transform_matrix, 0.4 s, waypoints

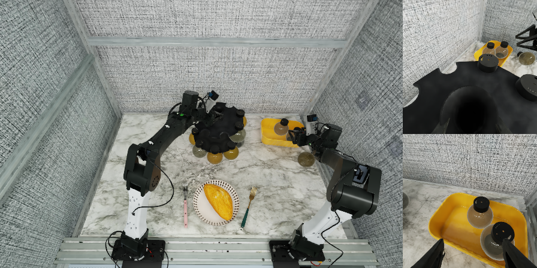R 488 -405 165, 89 22 -40, 24 -97 -1, 68. L 519 -14 252, 47 -80 -38, -85 -52 2, 38. Camera -126 66 888, 63 0 -77, 0 -100 0
right matrix: 0.390 0.236 0.890 0.488 0.081 -0.972 0.222 -0.405 0.917 -0.015 -0.398 0.165; gripper: 0.068
left matrix: 0.215 -0.855 0.473 0.519 -0.314 -0.519 -0.795 -0.014 0.925 0.022 -0.380 0.252; gripper: 0.038

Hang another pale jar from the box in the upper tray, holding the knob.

right matrix: 0.413 0.117 0.903 0.498 0.042 -0.993 0.109 -0.445 0.910 -0.007 -0.415 0.147
left matrix: 0.226 -0.856 0.464 0.518 -0.321 -0.515 -0.795 -0.014 0.920 0.030 -0.391 0.248; gripper: 0.032
